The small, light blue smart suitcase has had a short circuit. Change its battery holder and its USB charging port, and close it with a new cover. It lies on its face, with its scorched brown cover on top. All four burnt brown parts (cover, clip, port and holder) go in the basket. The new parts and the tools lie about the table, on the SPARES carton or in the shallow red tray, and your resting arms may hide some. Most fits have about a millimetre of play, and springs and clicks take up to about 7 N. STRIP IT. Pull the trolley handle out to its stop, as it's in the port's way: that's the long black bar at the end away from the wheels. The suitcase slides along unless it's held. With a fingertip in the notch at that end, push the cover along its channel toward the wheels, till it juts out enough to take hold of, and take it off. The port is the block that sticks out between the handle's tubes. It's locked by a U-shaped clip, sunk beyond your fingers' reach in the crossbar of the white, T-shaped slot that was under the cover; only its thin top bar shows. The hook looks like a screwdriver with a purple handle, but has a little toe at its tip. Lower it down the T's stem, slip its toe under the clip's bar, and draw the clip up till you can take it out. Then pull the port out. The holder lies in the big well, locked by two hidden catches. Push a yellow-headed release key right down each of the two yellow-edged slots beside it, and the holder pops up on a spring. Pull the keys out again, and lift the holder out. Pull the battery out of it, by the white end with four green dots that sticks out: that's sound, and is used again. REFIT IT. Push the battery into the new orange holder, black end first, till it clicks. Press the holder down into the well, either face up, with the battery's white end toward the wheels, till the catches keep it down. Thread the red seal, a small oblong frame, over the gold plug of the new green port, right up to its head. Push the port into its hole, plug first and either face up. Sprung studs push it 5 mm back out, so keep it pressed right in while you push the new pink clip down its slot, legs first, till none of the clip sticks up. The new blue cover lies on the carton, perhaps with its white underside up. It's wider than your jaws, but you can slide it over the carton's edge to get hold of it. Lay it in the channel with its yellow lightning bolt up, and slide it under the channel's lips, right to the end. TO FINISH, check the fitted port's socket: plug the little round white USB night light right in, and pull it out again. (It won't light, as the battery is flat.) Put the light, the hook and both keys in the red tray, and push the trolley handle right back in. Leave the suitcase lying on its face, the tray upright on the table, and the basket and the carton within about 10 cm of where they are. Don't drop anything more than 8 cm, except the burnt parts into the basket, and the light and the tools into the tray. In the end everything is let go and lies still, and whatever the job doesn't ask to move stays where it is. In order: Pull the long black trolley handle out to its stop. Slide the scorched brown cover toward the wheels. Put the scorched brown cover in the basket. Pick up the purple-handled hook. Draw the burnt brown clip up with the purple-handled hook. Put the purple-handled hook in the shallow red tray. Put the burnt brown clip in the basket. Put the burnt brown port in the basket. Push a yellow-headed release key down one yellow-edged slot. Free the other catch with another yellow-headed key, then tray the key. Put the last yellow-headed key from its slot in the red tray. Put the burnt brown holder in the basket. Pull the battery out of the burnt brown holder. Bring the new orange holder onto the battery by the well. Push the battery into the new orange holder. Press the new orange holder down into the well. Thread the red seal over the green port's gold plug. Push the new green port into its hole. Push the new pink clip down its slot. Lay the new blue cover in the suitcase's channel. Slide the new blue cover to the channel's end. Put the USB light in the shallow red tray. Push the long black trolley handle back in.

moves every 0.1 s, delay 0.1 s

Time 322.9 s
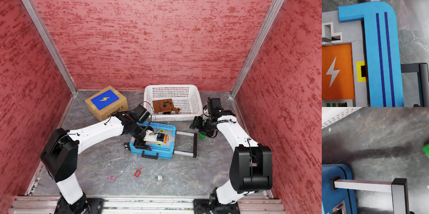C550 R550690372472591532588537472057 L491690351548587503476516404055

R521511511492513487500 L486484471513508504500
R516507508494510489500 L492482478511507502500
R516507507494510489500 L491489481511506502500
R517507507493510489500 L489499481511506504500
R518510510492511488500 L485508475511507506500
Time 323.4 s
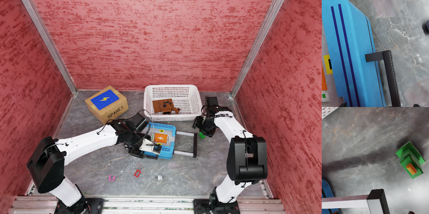C550 R555695375485596525588525459057 L484694340538592506466520408055

R515507507494508490500 L494498484510506502500
R516508505494509489500 L497498489509505502500
R516507505494509489500 L499499492508505503500
R515507507494509489500 L497502490506505504500
R515508507493509489500 L498502488503505507500
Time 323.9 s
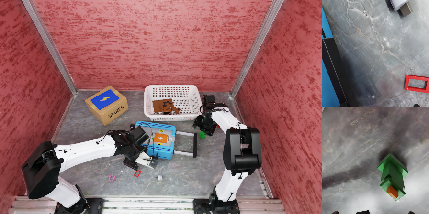C550 R559701378496598518585513449057 L478702331525597508455518412055

R515506505494508489500 L498501491500504509500
R513503504495507490500 L499500493499503508500
R510500501497505492500 L500498495498502507500
R507497500498503494500 L502494496499502506500
R505496500499502495500 L503493495499502505500
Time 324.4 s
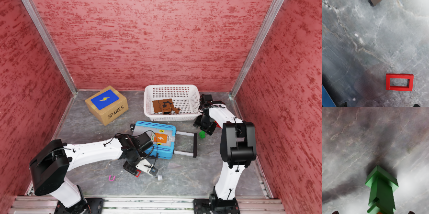C550 R562703379503599512582505443057 L475706328510599504450509414055

R505496500499501496500 L503494495499502504500
R505496501499501496500 L503492496
R504497501499501496500 L504492497499501502500
R503498500 L505493497499501502500
L506494496499502503500
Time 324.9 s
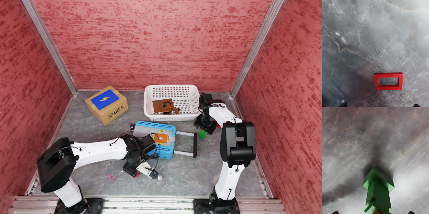C550 R563702380506599512581502442057 L474708326501600501447502415055

L505493497
L506490499
L507488501501500497500
L508488501501500496500
L508489501501500496500
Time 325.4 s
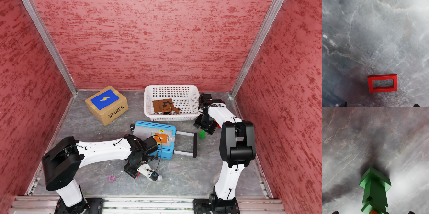C550 R563702379507599511581500442057 L473709325497600500446499416055

L509489501501500496500
L508489501501500496500
L506492500500500497500
L503494499
L502495498
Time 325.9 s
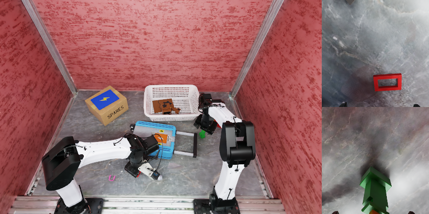C550 R563702379507599511581500442057 L475708326498600501446500416055

L502496499
L502497499
L502499500
L501500500
hold
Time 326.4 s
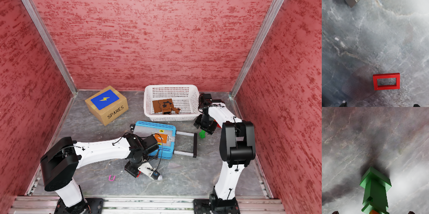C550 R563702379507599511581500442057 L475707325500600500446500416055

R500502501503506497488
R500504501506513494488
R501506501508518491493
R502507499508521489500
R504503501510523488500
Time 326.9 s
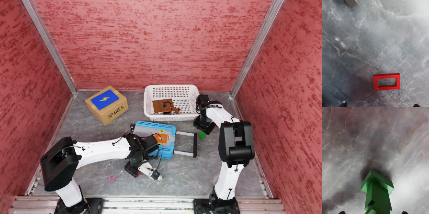C550 R562705379514598513574498432046 L475707325500600500446500416055

R506502502511524487500
R507503501511525487500
R508504500511525487500
R509506499510525486500
R510509497509525486500
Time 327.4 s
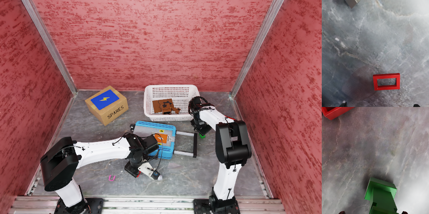C550 R562705381531593519552500415046 L475707325500600500446500416055

R510509496509525486500
R510507497509526486500
R509502497507519488500
R508498498505512491500
R508495497503506494500
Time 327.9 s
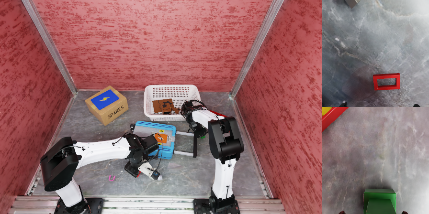C550 R562709381546587516530502405046 L475707325500600500446500416055

R507495497501504495500
R505496496500502496500
R505496496500501496500
R504498496499500497500
R503499496
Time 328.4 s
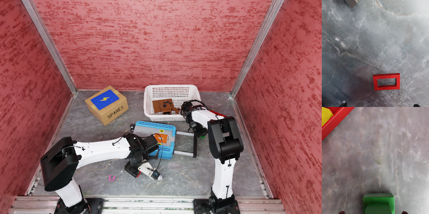C550 R564708381549586516527503404046 L475707325500600500446500416055

R501499497
R500500497
R500500498
hold
hold
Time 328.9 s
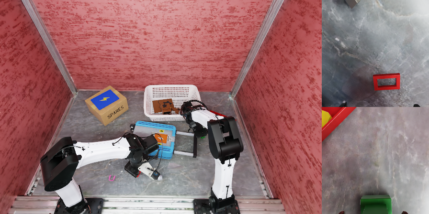C550 R564708381550585516527502404046 L475707325500600501446500416055

hold
L496509498500496500500
L494516496500494500500
L491520495500493500500
L491521495500494501500
L495518498500496500500
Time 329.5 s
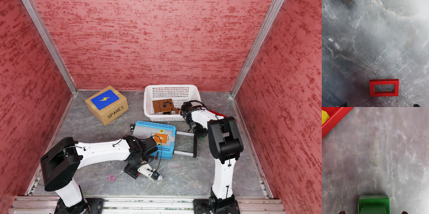C550 R564708380550585515527501404046 L474711324500600500450500413055

L498515499500497500500
L497515499
L495516497
L493518496499499502500
L492519496498499503500
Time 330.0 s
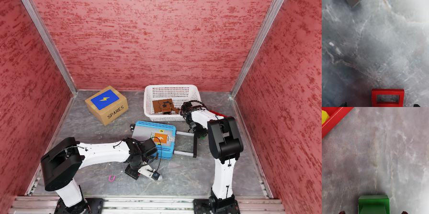C550 R564708380550585515527501404046 L475714325503600502452503412055

L493518496498499503500
L494515497498499503500
L493512497498499503500
L493510496498499503500
L492510496498500503500
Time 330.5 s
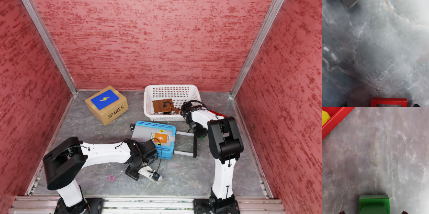C550 R564708380550585515527501404046 L475716325503600502453504412055

L492510495498500503500
L491510495498500503500
L492508496498500503500
L496505498
L499502500
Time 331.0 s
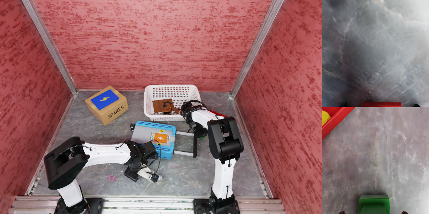C550 R564708380550585515527501404046 L473718324501600501453501412055

L499501500500500501483
L499501500500500501483
L499501500500500500490
hold
hold
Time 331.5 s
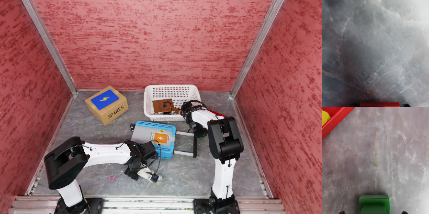C550 R564708380550585515527501404046 L473718324501600501453501412039

hold
L499501500500500501495
L499501500500500501495
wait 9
L500501500500500500494
L500501500500500500494
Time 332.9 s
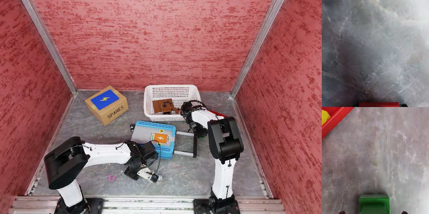C550 R564708380550585515527501404046 L473718324500600500453500412033

hold
hold
hold
L500501500500500500507
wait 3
R500500500501500499464 L500495500
R500500500501500499464 L500490500
R500500500500501500481 L500486500
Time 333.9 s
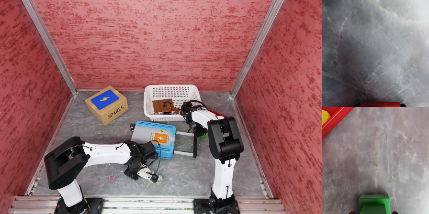C550 R564708380550585516527502404022 L473718324500600500453500412032

R500500500500501499489 L501486501
R500500500500500499489 L502483501
R500500500500500499489 L503481502
L503479501
L502478501
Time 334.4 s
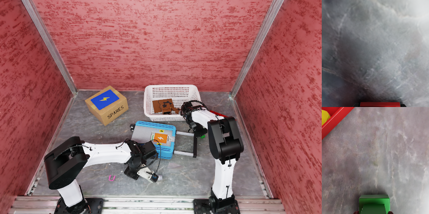C550 R564708380550585516527502404022 L472716324499600500453499412032

L502477501
L502479502
L503481502502500497500
L503483502502500497500
L503484501502500497500
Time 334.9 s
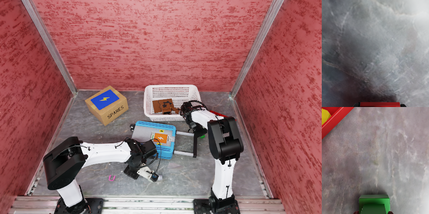C550 R564708380550585516527502404022 L472715324498600499453498412032

L503484502502500497500
L503484502502500497500
L503486502
L502492501
L500498500
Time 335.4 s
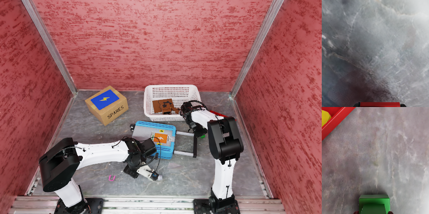C550 R564708380550585516527502404022 L473711324501600501453502412032

hold
hold
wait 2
R501491498499500502490
R502482497498499504490
R505478493496497510490
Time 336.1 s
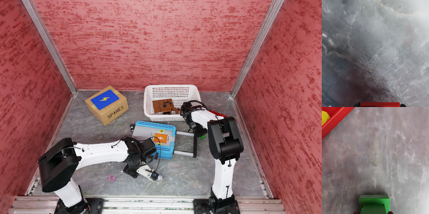C550 R564707380551585515527500404022 L473711324500600501453501412032

R505476490494495516490
R507477486492493521490
R506481484491491524490
R502487483490489526490
R499489482489488528490
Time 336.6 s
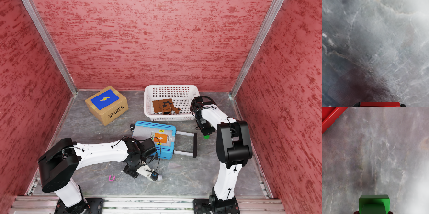C550 R570701375534594508531497405022 L473711324500600501453501412032

R497493483489488529490
R496494484490488529490
R496498484491488529490
R495502483491487530490
R495506484491488529490
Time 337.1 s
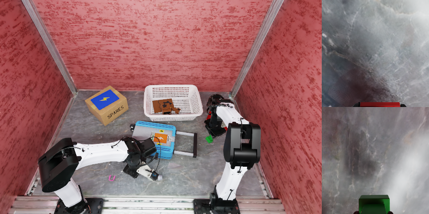C550 R574700368505600496540494409021 L473711324500600501453501412032

R494510485491488529490
R493512486491489527490
R493511487492489526490
R492506492495492521490
R492504493497493518490
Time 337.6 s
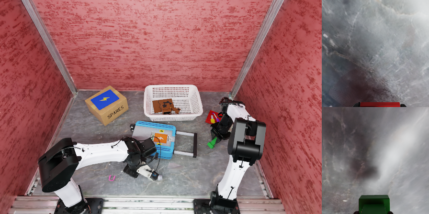C550 R577705363482597482550494414021 L473711324501600501453501412032

R491504494498495516490
R492504495497496516490
R493504496498497513490
R493504498499498511490
R492504498500499509490
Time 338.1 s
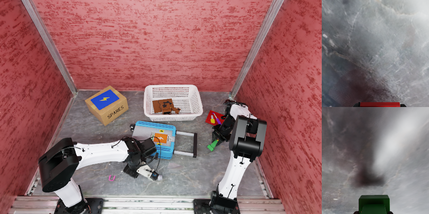C550 R577707361474594478555496417021 L473711324500600501453501412032

R492506499500500509490
R493508498499501508490
R493507499500501508490
R493505499500501507490
R493503499501501507490
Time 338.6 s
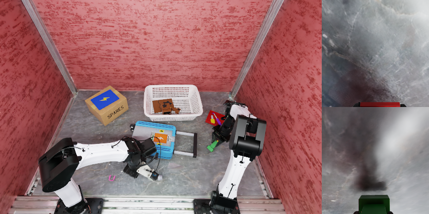C550 R577709361473593477556496417021 L473711324500600501453501412032

R493503499501501507490
R493503499501501507490
R493503500501501507490
R494503500501501506490
R495502501500501504490
R497501500
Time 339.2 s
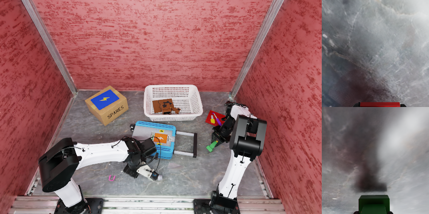C550 R576709361468592478556500417021 L473711324500600501453501412032

hold
hold
hold
hold
R501501500500500500509
